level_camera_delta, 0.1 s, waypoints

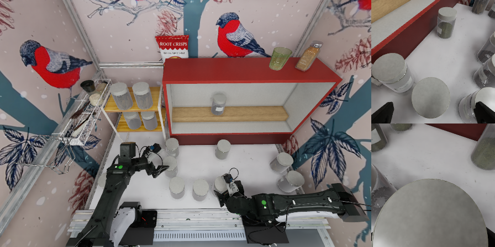R 188 793 249, -39 60 69, 87 -1 50, 91. L -115 690 349, 74 51 43, 51 -1 -86, 92. Camera 883, 0 76 65, 100 0 0

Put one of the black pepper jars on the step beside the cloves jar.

R485511503497495503501 L500500500500499500500
